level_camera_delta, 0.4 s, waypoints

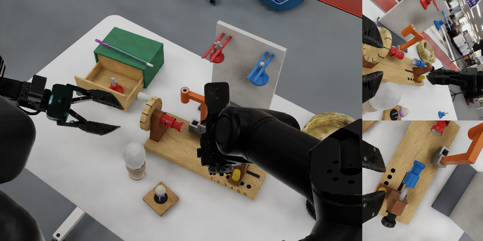R 100 854 502, 15 91 38, 99 -14 -4, 33. L -148 820 603, 94 33 -4, -18 40 -90, 41. Camera 967, 0 81 59, 100 0 0

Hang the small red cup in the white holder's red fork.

R468490521506467482501 L506507588517521512501
